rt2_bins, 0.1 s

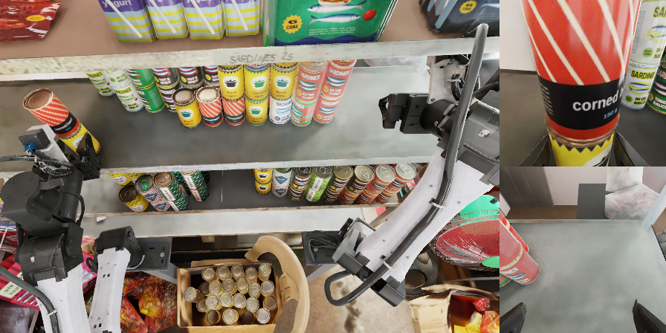R 191 -355 428, 83 1 -55, 0 -100 -3, 92. L 184 340 353, 99 15 -5, 15 -99 2, 53. Camera -165 -45 839, 48 1 -88, -3 -100 -2

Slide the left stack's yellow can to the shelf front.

0 128 128 128 128 128 128 0 128 127 128 128 128 128 221
